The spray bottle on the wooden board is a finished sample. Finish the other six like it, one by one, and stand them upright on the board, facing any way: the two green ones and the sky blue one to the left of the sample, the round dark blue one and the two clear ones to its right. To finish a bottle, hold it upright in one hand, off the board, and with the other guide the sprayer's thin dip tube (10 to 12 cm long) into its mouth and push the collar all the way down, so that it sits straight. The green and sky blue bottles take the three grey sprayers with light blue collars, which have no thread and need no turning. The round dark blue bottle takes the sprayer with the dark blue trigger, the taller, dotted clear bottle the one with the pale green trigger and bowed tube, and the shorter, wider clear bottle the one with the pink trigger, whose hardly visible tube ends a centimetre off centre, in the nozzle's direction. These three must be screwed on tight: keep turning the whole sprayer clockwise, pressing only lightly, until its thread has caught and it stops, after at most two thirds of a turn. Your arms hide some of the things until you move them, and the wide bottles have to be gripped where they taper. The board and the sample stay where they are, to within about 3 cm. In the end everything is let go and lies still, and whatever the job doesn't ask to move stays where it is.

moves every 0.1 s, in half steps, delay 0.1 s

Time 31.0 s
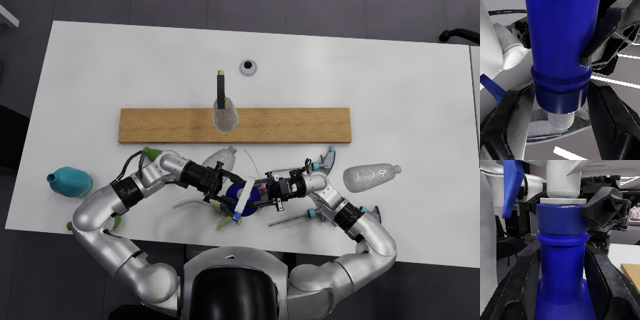C579 R500658263404479483482502598029e572658236 L502650261592494460540502592033e427643250

R501508499 L497492503
R501508499 L499494501
R501508499 L499494501
R501508499 L499494501
R501508499 L499494501
R501508499 L499494501
R501508499 L499494501
R501508499 L499494501
R501508499 L499494501
R500508497 L499496501
R500508497 L499496501
R500508492501494496490 L497504494501504499506
R500506489504490496490 L497512486500508500500
R496506472504474496490 L493510472500522500500
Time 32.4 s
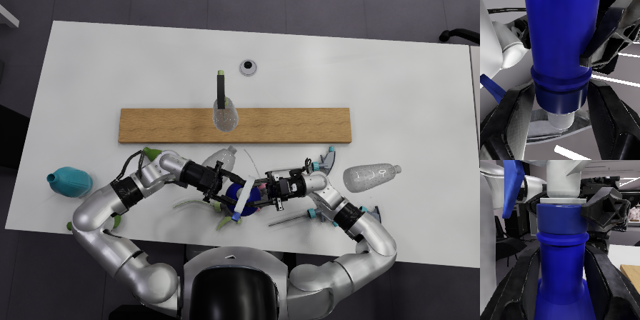C579 R500658263404479482481501598029e572658237 L501649261591493460540501591033e427643250

R494504459501462496490 L490508461501534501500
R493502452500454497490 L488506454500542503500
R494502451498452496490 L487504452500542503500
R495502455500454497490 L488504457499540504500
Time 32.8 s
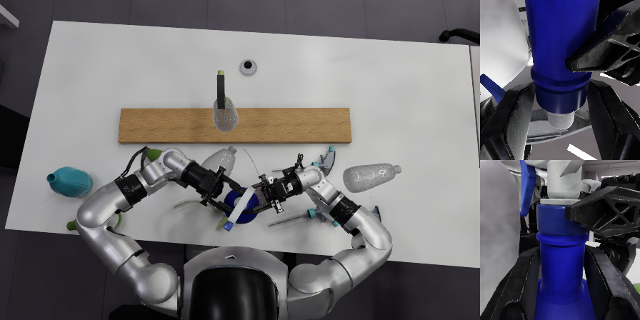C579 R498658257410480462461500592029e570658240 L500649256582492443557499582033e428643252

R497502459500460497490 L489502462499536504500
R497502468499468499490 L492502471499530504500
R499502472500472497490 L493502475496524504500
R499502475501474499490 L493502478496522504500
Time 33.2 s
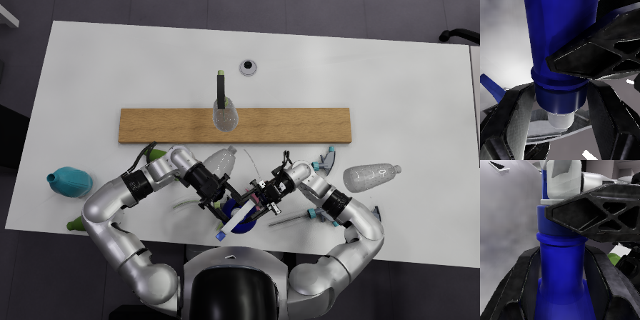C579 R497657252419481444443500582029e566659245 L498649250570493429571498570033e431643254

R502502474501474499490 L493502478497520503500
R500500473501474499490 L493502478499522504500
R499500477501478499490 L496504480499518504500
R498500482503482500490 L497506483497516506490
